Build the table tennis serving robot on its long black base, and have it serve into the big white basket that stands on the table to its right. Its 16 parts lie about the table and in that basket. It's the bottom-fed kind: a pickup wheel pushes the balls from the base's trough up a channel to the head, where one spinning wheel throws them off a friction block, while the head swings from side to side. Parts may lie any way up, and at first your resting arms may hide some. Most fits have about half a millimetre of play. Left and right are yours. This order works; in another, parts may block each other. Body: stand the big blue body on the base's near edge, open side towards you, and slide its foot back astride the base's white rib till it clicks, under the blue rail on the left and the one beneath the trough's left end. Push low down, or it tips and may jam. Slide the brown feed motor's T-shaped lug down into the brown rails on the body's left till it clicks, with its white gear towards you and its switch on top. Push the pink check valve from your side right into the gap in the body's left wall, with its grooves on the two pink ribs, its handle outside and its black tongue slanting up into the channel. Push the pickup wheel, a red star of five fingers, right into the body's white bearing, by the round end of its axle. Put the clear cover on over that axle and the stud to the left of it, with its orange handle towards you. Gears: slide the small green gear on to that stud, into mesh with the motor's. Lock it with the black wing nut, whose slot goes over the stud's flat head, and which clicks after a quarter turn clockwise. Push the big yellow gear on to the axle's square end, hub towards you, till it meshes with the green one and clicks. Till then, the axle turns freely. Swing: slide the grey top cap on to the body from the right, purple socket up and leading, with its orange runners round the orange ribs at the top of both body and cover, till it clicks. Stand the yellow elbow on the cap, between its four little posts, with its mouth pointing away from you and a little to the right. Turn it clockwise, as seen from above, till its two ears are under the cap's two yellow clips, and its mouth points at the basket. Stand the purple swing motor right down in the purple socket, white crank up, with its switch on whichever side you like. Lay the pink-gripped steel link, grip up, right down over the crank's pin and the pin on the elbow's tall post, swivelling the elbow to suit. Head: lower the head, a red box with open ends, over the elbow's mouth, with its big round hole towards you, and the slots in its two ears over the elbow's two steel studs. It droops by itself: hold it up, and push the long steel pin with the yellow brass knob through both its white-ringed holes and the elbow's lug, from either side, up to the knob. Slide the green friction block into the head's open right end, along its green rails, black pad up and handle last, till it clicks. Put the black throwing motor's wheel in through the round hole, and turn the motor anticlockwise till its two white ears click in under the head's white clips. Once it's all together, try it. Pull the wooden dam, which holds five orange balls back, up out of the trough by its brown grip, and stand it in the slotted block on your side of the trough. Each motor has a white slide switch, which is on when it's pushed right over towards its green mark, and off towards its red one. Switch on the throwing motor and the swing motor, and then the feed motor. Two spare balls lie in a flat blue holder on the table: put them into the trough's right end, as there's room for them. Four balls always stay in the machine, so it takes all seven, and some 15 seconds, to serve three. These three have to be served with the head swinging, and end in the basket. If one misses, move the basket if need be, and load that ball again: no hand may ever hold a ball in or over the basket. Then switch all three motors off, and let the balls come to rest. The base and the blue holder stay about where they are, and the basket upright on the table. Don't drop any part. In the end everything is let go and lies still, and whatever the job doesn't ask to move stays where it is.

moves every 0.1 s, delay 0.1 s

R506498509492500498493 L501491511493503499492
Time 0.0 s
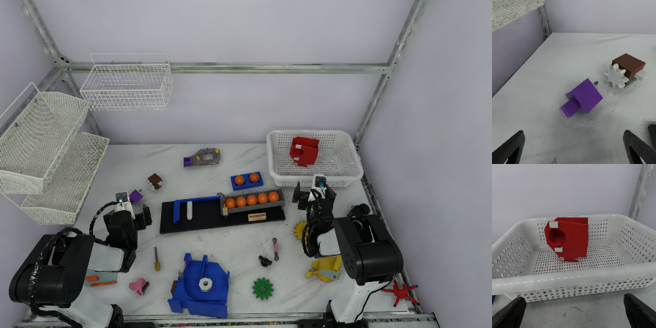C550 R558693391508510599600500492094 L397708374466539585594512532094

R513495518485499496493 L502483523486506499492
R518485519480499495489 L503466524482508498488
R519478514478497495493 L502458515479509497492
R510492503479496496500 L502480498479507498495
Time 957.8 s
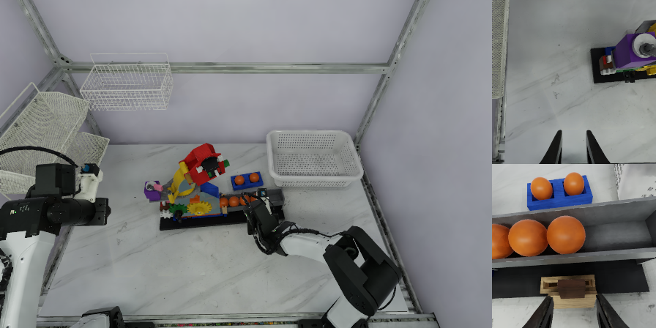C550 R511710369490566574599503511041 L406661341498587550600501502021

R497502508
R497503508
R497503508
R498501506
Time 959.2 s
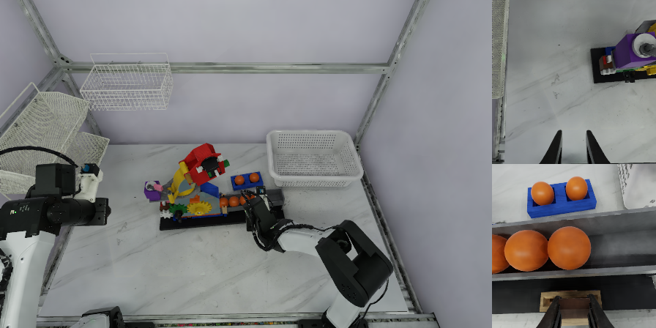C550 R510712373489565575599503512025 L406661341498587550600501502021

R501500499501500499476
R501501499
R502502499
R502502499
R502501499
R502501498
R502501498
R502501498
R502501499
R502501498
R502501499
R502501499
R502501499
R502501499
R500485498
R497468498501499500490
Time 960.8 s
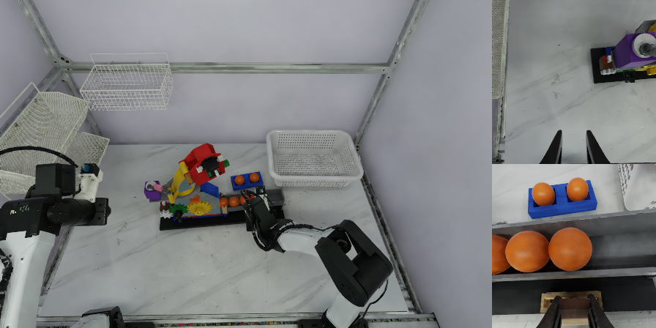C550 R509711373489565575599503512025 L406661341498587550600501502021

R498459498503500500490
R499453497506500501490
R501467496512500500490
R503481496517501499490
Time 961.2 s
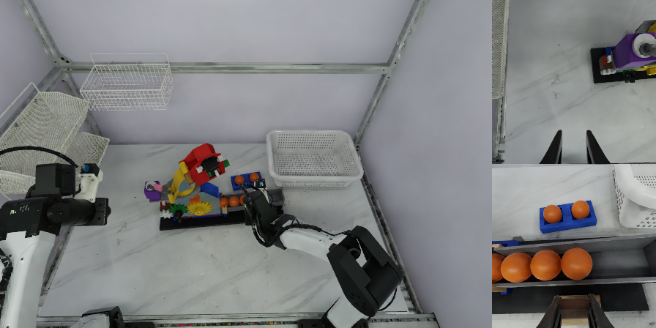C550 R508699374487560579599505512025 L406661341498587550600501502021

R504491498522501499490
R504492501526502501490
R501487506530502503490
R499486509531502505490
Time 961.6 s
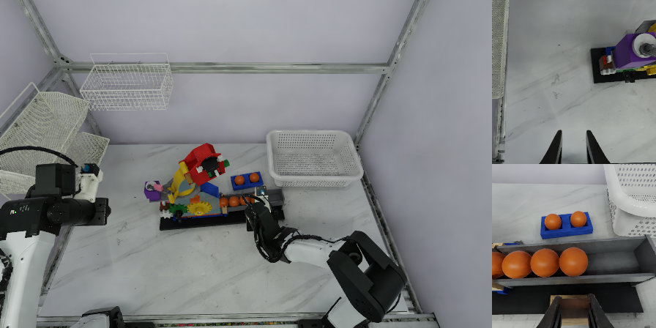C550 R509701372488547587599500513025 L406661341498587550600501502021

R498487507525502504490
R499482506518502505490
R498477506513502505490
R497478506510501506490
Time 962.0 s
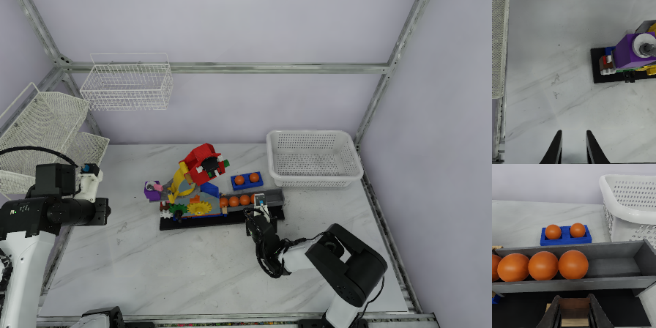C550 R509703372488532594599496514025 L406661341498587550600501502021

R497478506509501506490
R497478506509501507490
R497478506509501507490
R497478506509501507490
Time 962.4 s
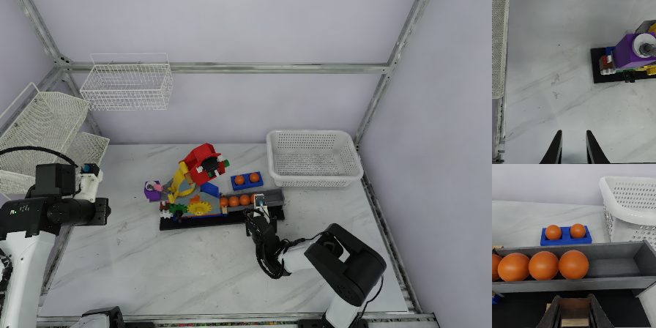C550 R509703372488532594599496514025 L406661341498587550600501502021

R497478506509501507490
R497478506508501507490
R497478506508501507490
R497478506508501507490
R497478506508501507490
R497478506508501507490
R500500500500500500490
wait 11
R500494498
R500488497
R500489497
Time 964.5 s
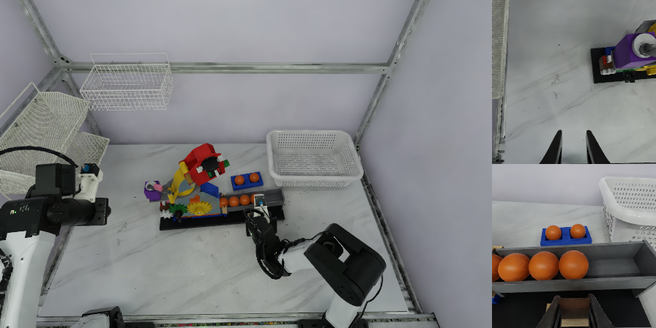C550 R509703372488531594599496514025 L406661341498587550600501502021

R501491497
R502499498
R503505497497500497490
R503505497497500497490
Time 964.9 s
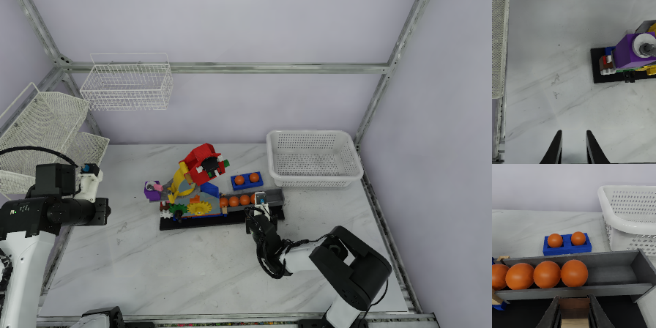C550 R509699372488528595599498513025 L406661341498587550600501502021

R502505496497500497490
R502505496497500497490
R502505496497500497490
R502505497497500497490
R502505497497500497490
R502504497497500497490
R502504497497500498490
R502503497498500498490
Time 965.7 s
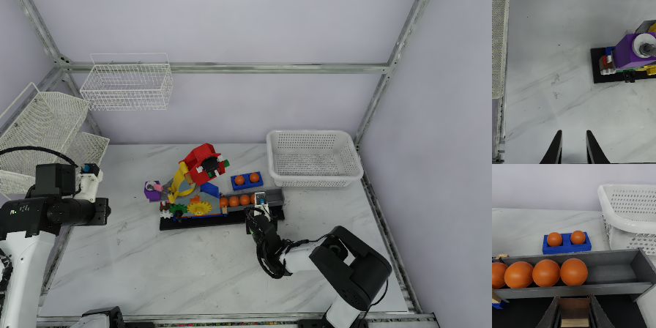C550 R509700372488529595599498513025 L406661341498587550600501502021

R502502498
R502502498
R502502498
R501502497
R501502497
R501503497
R502503498
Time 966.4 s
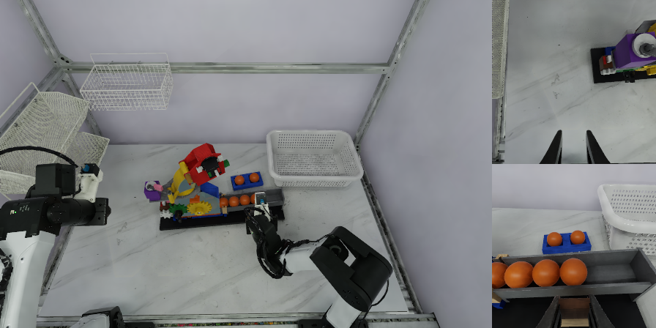C550 R509699372488529595599498513025 L406661341498587550600501502021

R502504498498500498490
R502504498498500498490
R502504498498500498490
R502503498
R501504498
R501503498
R501502498
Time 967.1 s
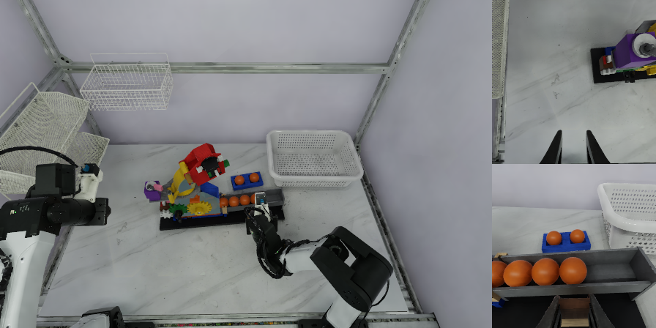C550 R509700372488530595599497513025 L406661341498587550600501502021

R501496498
R501490498
R501490499
R500494500
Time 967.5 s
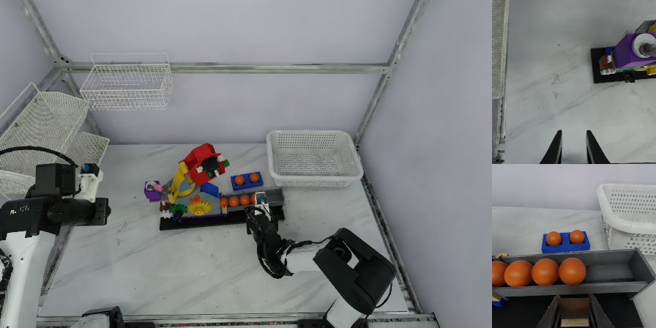C550 R509697372488529595599497513025 L406661341498587550600501502021

R501502499
R501505498497500498490
R501504499
R501503499
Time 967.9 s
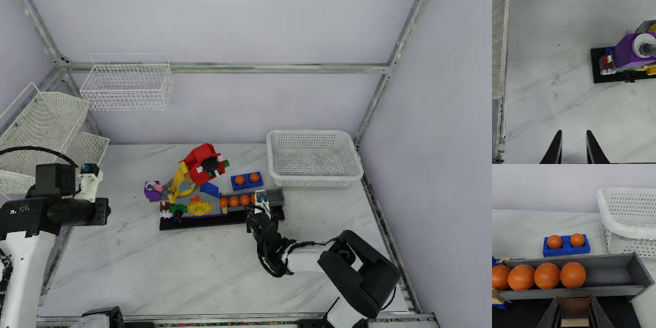C550 R509697372488530595599497513025 L406661341498587550600501502021

hold
hold
hold
hold
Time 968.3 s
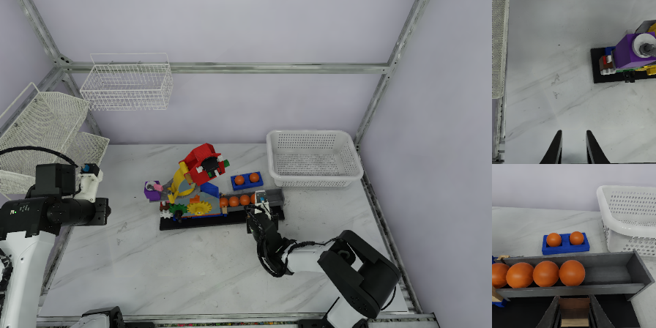C550 R510697371488531594599496513025 L406661341498587550600501502021

R498501502503500501490
R498502504505500503490
R497504506508501505490
R498508506509501505490
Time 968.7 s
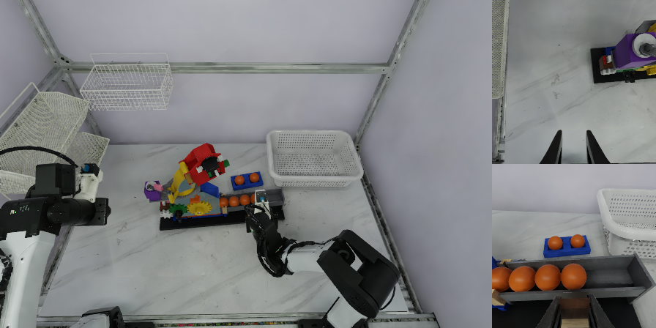C550 R508696373488527595599499513025 L406661341498587550600501502021

R500509503506501503490
R503506501504500502490
R503502499503500501490
R503505498
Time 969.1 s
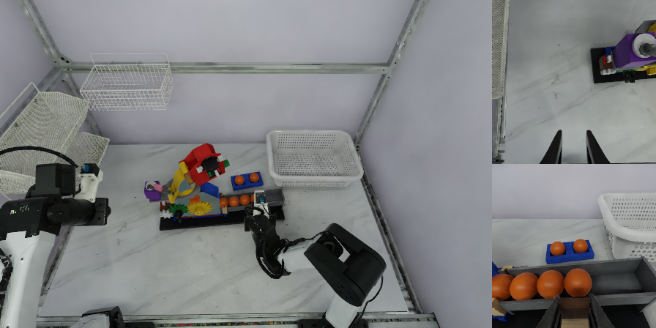C550 R508696374487522597599501513025 L406661341498587550600501502021

R503508497
R503510497
R504511497
R504511497
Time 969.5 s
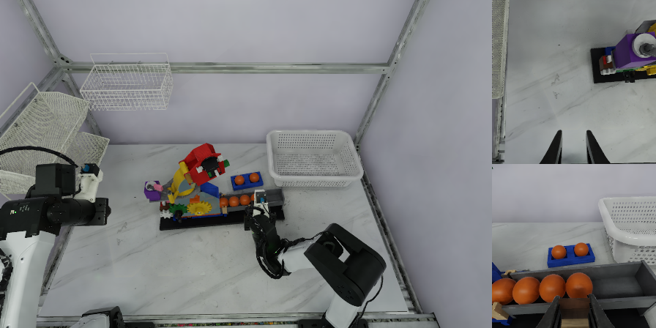C550 R507695374487521597599502513025 L406661341498587550600501502021

R504511497
R504511496
R504511496
R503510497
R502509498
R502509498
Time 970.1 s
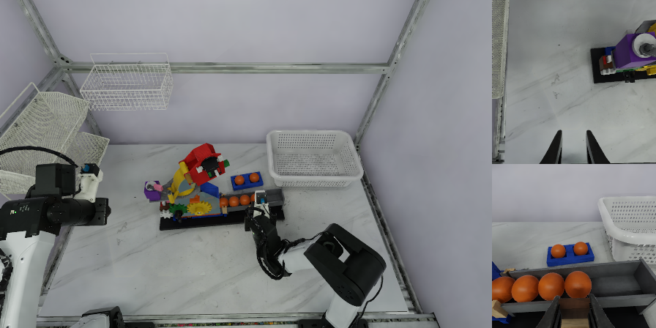C550 R508696374487521597599502513025 L406661341498587550600501502021

R502509498
R502509498
R502509498
R502508498
R502506498
R502505499
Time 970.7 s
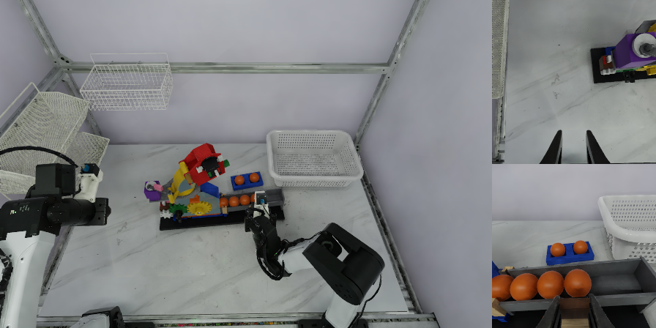C550 R508697374487521597599501513025 L406661341498587550600501502021

R502505499
R502506499
R502505498
R502505499
R502506499
R502505499
R502505499
R502506498
R502506499
R502506499
R501506499
R502506499
R502505499
R502505499
R502505499
R502505499
R502505499
R502505499
R501505499
R501504499
R500502499
hold
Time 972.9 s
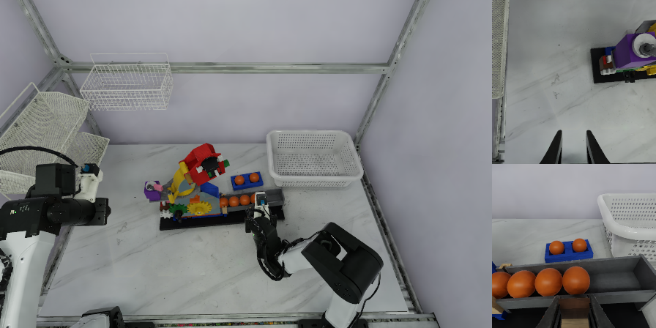C550 R508698373487522597599500513025 L406661341498587550600501502021

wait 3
R500503500
R500505500
R500508500
R499508500
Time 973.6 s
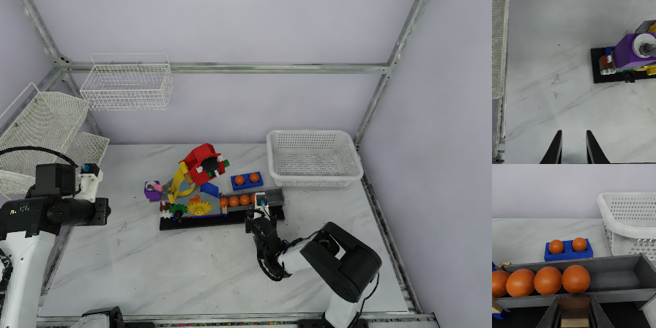C550 R509700373487522597599500513025 L406661341498587550600501502021

R499507500
R499505500
R499503500
hold
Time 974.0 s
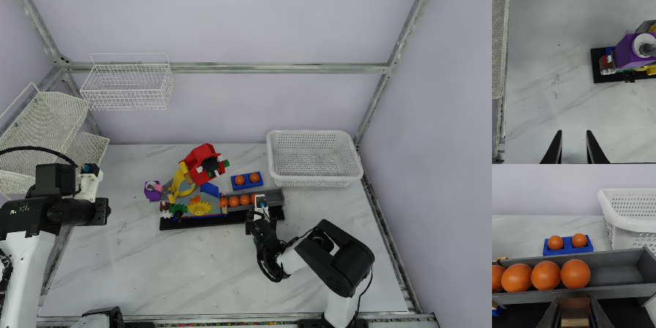C550 R509702373487522597599500513025 L406661341498587550600501502021

hold
hold
hold
hold
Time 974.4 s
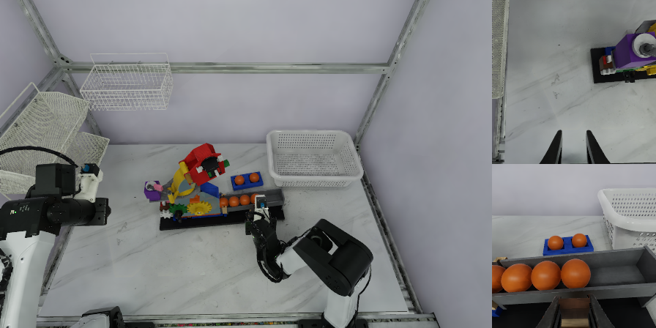C550 R508702373487522597599500513025 L406661341498587550600501502021

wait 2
R501503500
R501505500
R500507500
R500507500
